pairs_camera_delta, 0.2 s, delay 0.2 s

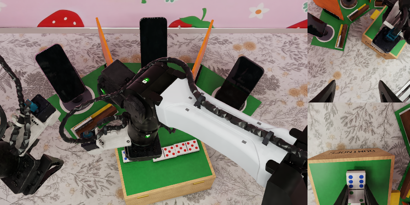R -40 107 686, -19 55 81, -19 -83 52, 26. L -202 95 582, 38 6 92, 76 54 -35, 68. Camera 759, 0 -53 -85

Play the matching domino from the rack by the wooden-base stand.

R: position x=+1 y=+2 z=+0 rotation rx=+0.4 ry=+0.2 rz=-0.9 grip=-11 | L: position x=+0 y=+0 z=+0 rotation rx=+0.0 ry=+0.0 rz=+0.1 grip=+1
